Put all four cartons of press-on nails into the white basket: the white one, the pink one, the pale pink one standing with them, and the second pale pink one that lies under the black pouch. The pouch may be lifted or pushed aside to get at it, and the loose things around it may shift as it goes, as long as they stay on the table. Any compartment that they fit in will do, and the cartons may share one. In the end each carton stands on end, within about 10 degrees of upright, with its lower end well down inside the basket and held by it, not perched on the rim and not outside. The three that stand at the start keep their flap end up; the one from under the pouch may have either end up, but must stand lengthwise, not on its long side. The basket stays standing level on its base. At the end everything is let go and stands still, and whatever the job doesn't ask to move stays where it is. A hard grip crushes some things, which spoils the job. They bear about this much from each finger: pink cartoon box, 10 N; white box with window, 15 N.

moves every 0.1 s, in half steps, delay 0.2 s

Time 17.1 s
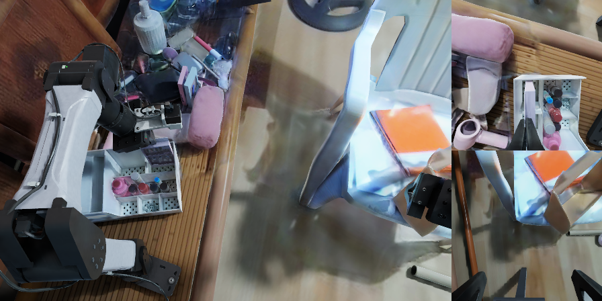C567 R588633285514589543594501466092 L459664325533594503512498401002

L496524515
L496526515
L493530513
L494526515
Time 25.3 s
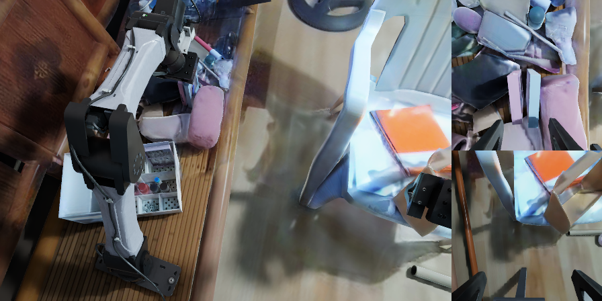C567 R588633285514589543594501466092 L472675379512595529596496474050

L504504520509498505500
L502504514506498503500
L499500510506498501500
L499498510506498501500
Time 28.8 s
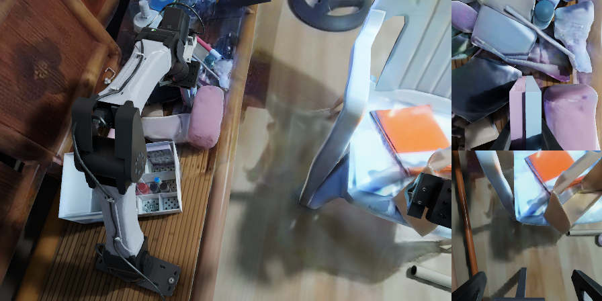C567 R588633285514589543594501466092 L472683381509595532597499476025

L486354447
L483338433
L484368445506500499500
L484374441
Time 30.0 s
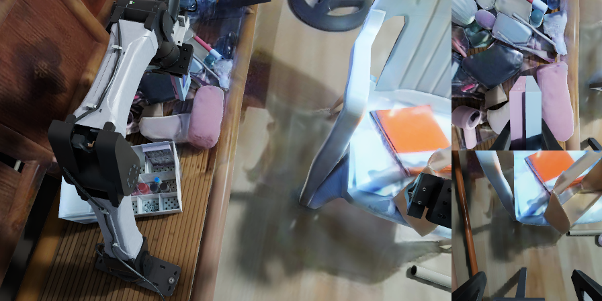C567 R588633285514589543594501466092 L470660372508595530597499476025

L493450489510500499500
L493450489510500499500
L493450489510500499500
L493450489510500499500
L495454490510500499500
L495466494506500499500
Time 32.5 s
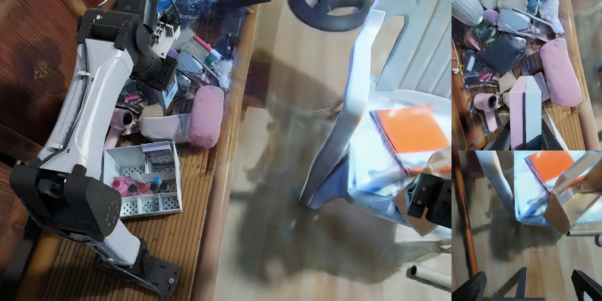C567 R588633285514589543594501466092 L461650356507594534590509457025

L476508468507538507500
L474504463509542507500
L475504454509548507500
L480512464505540506500
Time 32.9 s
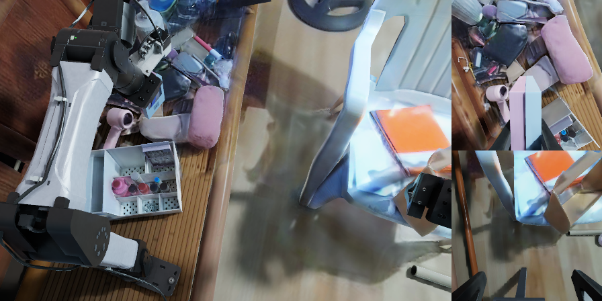C567 R588633285514589543594501466092 L455648348507593537581517444025

L478506460507544507500
L476508450505550508500
L481516458501542506500
L478512448501544506500
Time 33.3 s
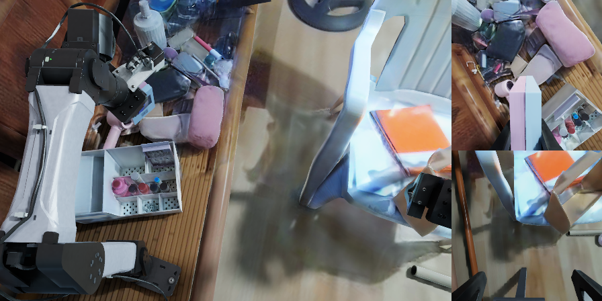C567 R588633285514589543594501466092 L450646341508591540571523433025

L479514440499550508500
L484522447494542505500
L485520439496546504500
L491522439496548504500
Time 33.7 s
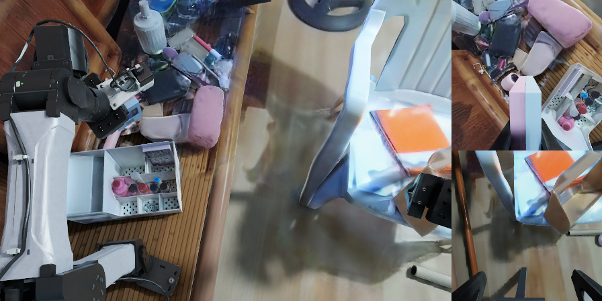C567 R588633285514589543594501466092 L443644334508590543556531424025

L492526445494542503500
L502526447496546502500
L511530455496546502500
L513536456494544501500
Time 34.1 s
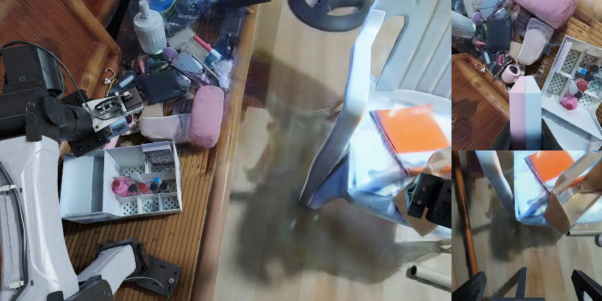C567 R588633285514589543594501466092 L439643324509590543539537416025

L517530468494534497500
L517528474495530494500
L518530478495526494500
L518532478495524494500
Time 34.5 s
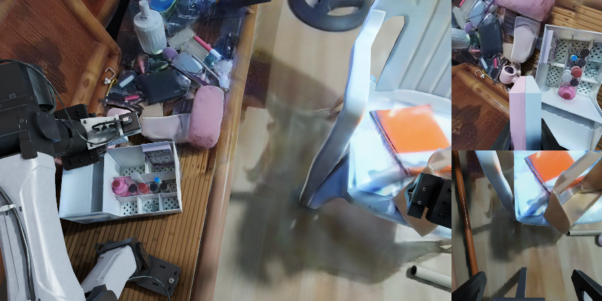C567 R588633285514589543594501466092 L438645319511590543523539411025

L518530480495524494500
L518528480495522492500
L518530480493522493500
L518528482493518493500
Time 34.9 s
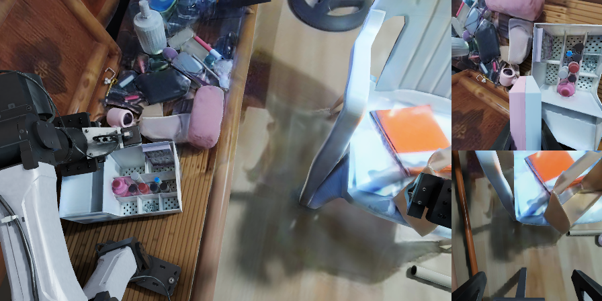C567 R588633285514589543594501466092 L438646316511590543515541410025

L517526486493514491500
L515524490493510489500
L515524494493508487500
L518524496491506487500
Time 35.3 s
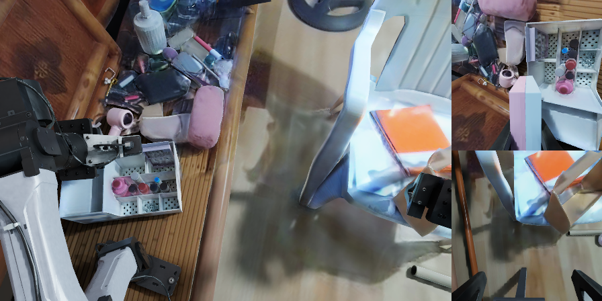C567 R588633285514589543594501466092 L438646315512589543508542410025

L518524496491506487500
L516522496491504487500
L516522496491504487500
L516522496491504487500
L516522496491504487500
L516522496491504487500
L514522496493504489500
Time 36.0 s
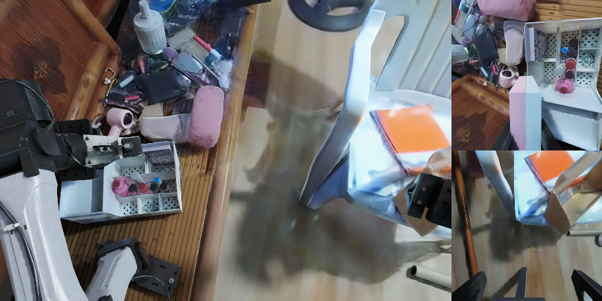C567 R588633285514589543594501466092 L439647314512589543507542410025

L510518497493504491500
L506510499495502494500
L502504500
L502504500
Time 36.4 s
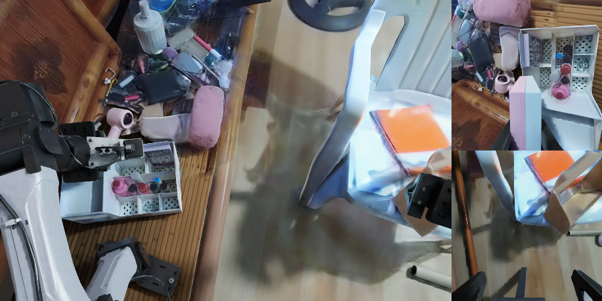C567 R588633285514589543594501466092 L440649314516590540507539408025

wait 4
L495524509487500493500
L488544517477498488500
L484560522468498485500
L484566522466500484500
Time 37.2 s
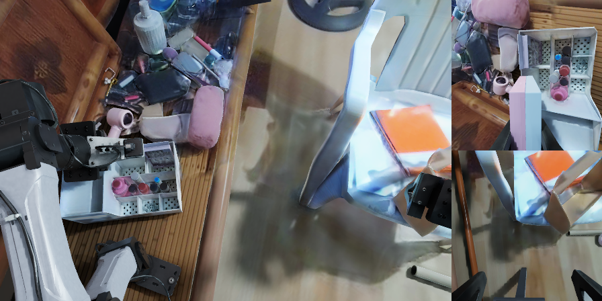C567 R588633285514589543594501466092 L440651315519591536509535407025

L486566518466500486500
L487558511470500487500
L491554509472502487500
L493550507475500489500
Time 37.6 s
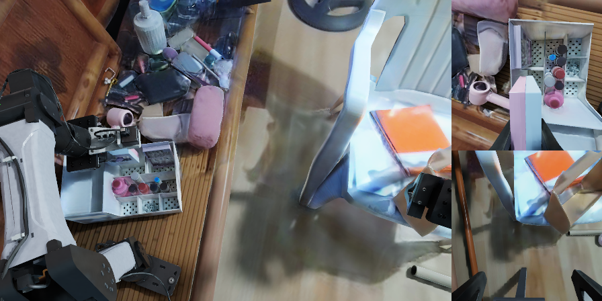C567 R588633285514589543594501466092 L437663318527595516512514402025

L496546504479500490500
L498542504483500492500
L498542504489500495500
L499542508
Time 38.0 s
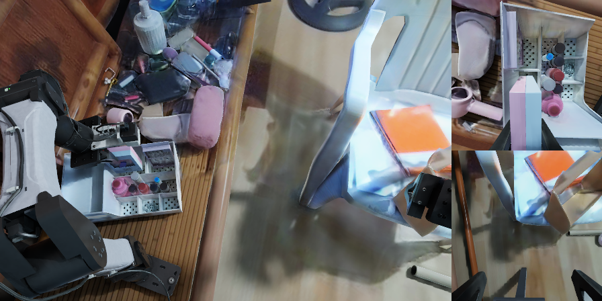C567 R588633285514589543594501466092 L436670319532595505512501401025

L497530508
L497526508
L497524506
L498526504
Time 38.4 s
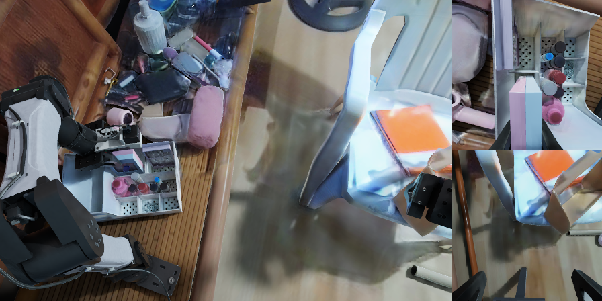C567 R588633285514589543594501466092 L436675320534594501512497401025

L498518504
L498518504
L498520502
L500522500
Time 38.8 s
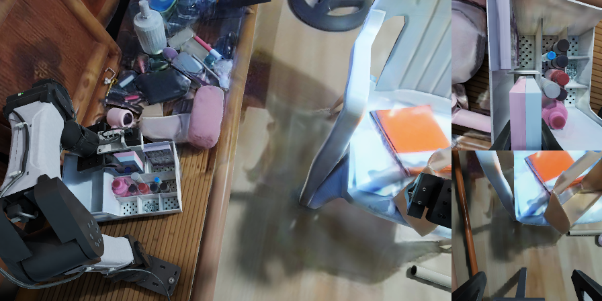C567 R588633285514589543594501466092 L436678319534594501512497401025

L498520500
L498514504
L498508504
L498506504
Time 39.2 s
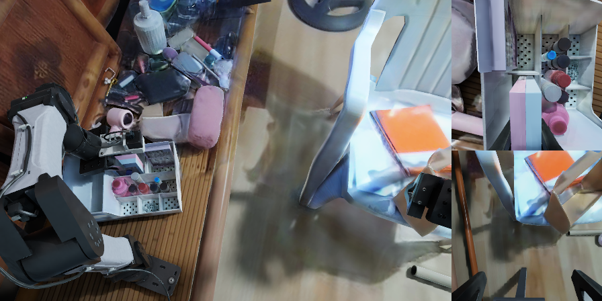C567 R588633285514589543594501466092 L436680319534594501512496401025

L498504504
L498504502
L498504502
L498504502
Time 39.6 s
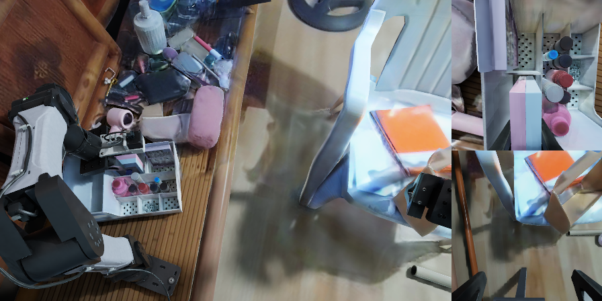C567 R588633285514589543594501466092 L436681319534594501512497401025

L498504502
L498504502
hold
hold
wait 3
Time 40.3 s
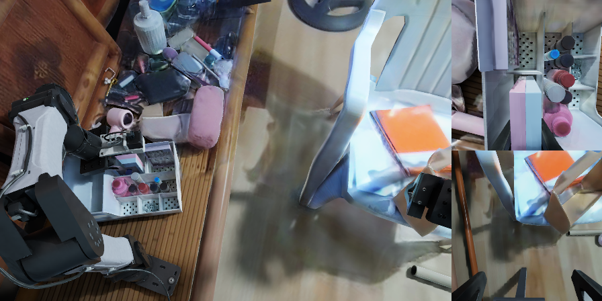C567 R588633285514589543594501466092 L436681319533594502512498401025

hold
L500500500500502498507
L500500500500500500507
L500500500500500500505
hold
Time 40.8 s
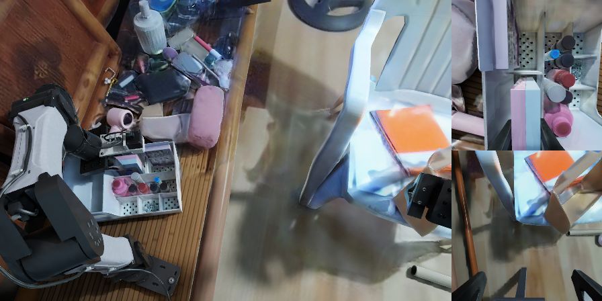C567 R588633285514589543594501466092 L436681319534594502512498401031

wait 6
L500478500511500505500
L500456500521500510500
L502430500534500514500
L502410498544502519500
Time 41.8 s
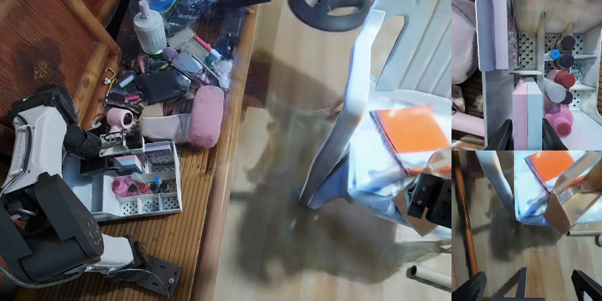C567 R588633285514589543594501466092 L436681319534594503512499401031

L500412520544500517500
L499420542540498512500
L496444573529494505500
L491452600526492501500
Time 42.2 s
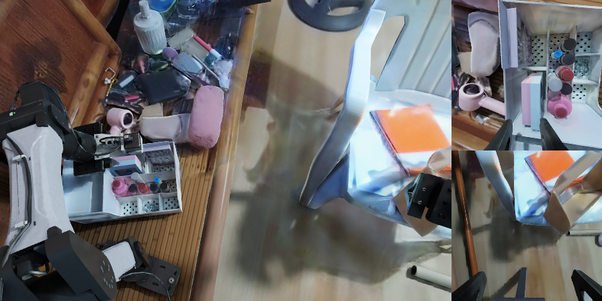C567 R588633285514589543594501466092 L436669319526594522511519403031

L492464614522492498500
L494472593518492496500
L498478593520492496495
L505480598522492496495
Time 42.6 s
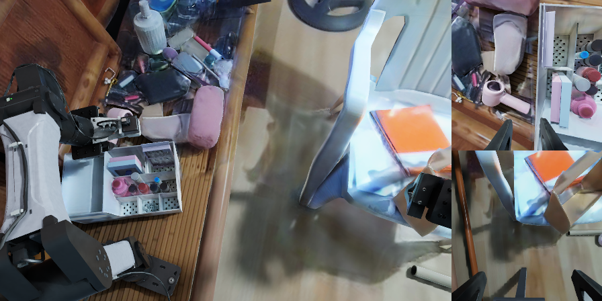C567 R588633285514589543594501466092 L435666330525593529514526404031

L506484612523492493500
L504482596522492496500
L505482598522490496495
L507482604524490495495
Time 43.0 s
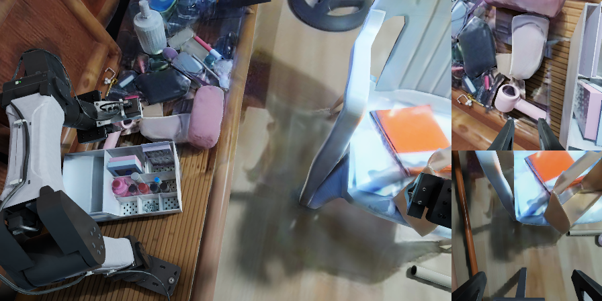C567 R588633285514589543594501466092 L435668341527591532518528406027

L509486620526492495500
L507486600522492496500
L507484602524492495495
L507480606526492495495
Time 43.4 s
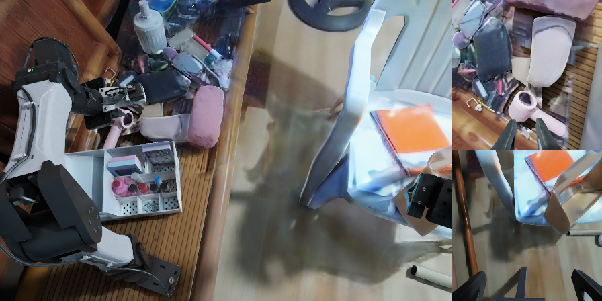C567 R588633285514589543594501466092 L436670352528589536522531408023

L511484621526492495495
L509482602524492495500
L509482604524492495494
L510482608524492495494
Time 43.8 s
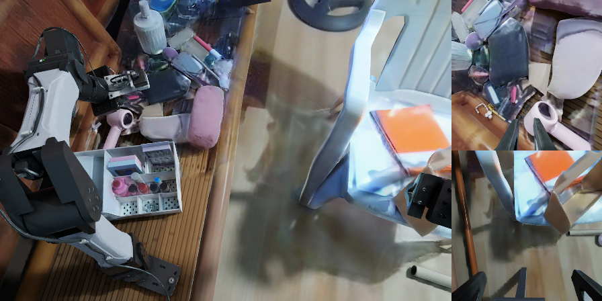C567 R588633285514589543594501466092 L436673363528587541526534410017

L511482623526492495500
L513482601524494495500
L513482599523492493500
L511480605523492493500
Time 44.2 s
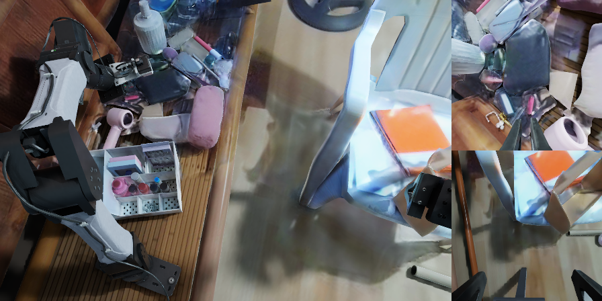C567 R588633285514589543594501466092 L437676375528584546530537412011

L514482625527492493500
L513482603524494495500
L515490597523494493495
L515492601523492493495
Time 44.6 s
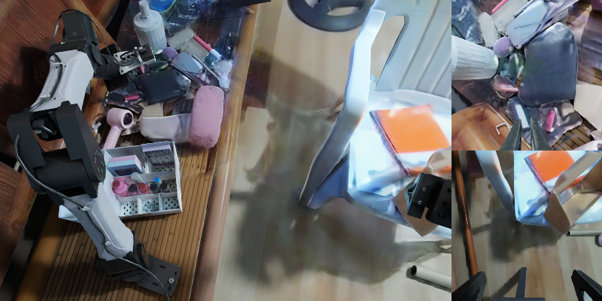C567 R588633285514589543594501466092 L437679387529582550534540415011

L514498613525492493495
L516494593523494493500
L514500571515496494500
L510502555510496497500
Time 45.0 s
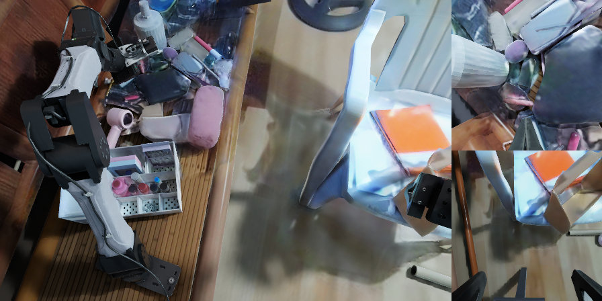C567 R588633285514589543594501466092 L438684397529579554538542418000

L510504553508498497500
L511500543508498497500
L512502533506500497500
L513500527506500499500
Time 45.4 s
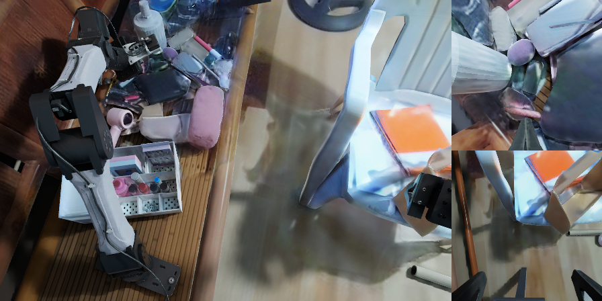C567 R588633285514589543594501466092 L438689402530579554540541418000

L513500527506500499500
L513502527
L513502527506500499500
L513504527506500499500
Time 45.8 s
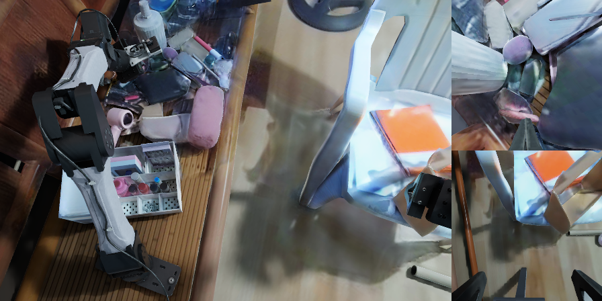C567 R588633285514589543594501466092 L438691402530580553540539417000

L513504527506500499500
L511500527506500499500
L511492529508500499500
L511488529508500499500
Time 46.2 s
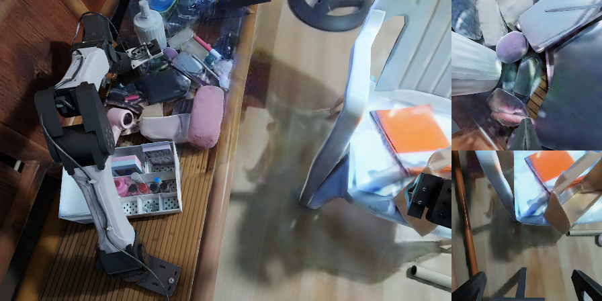C567 R588633285514589543594501466092 L438695402530581551541537417000

L511482529510500499500
L511482529510500499500
L511482527510500499500
L511482527510500499500
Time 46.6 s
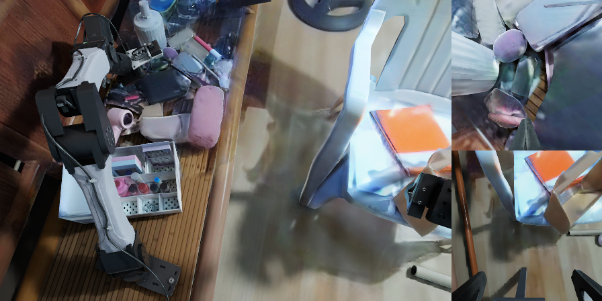C567 R588633285514589543594501466092 L438695402530581550541537416000

L511482527510500499500
L511482527510500499500
L511484527510500499500
L511484527510500499500
L508488521508500499500
L506490517506500499500
L504492516
L504492516
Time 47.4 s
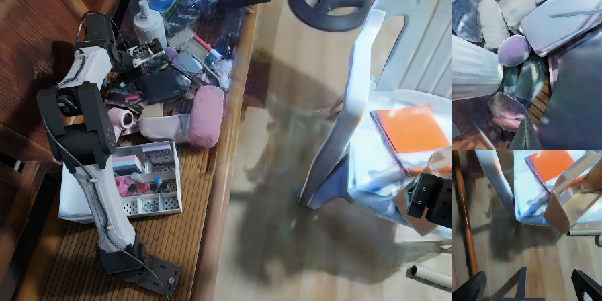C567 R588633285514589543594501466092 L439694403530580552541538417000

L504492514
L504492514
L504492514
L504492514
L504492514
L504492514
L504492514
L504494514
L503496510
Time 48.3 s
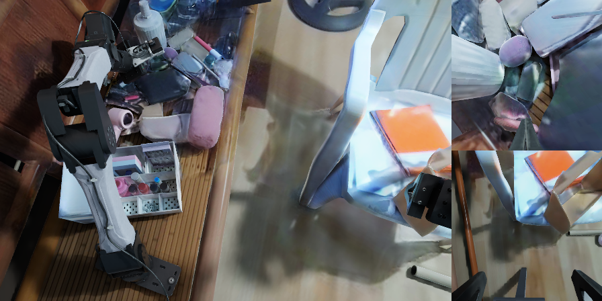C567 R588633285514589543594501466092 L439694404530580552541539417000

L503498506
hold
hold
R481502506507488493500 L500516500498500500500
